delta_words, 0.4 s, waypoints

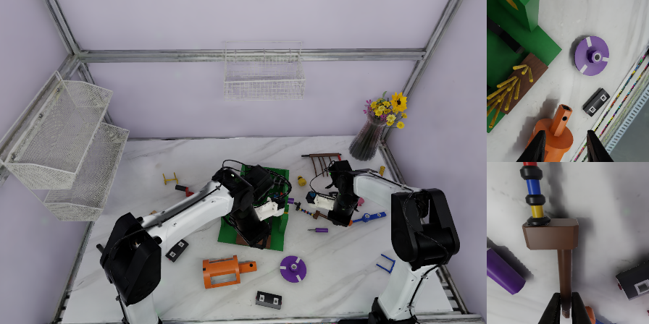R 318 856 455, 4 100 3, 48 -5 87, 9. L 43 738 332, 32 94 -13, 55 -29 -78, 41. Camera 878, 0 77 64, 100 0 0

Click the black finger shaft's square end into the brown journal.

R up 1 away 1 tipaway 0 close 9 L left 20 down 50 near 39 tipaway 12 cw 27 tipleft 16 open 1
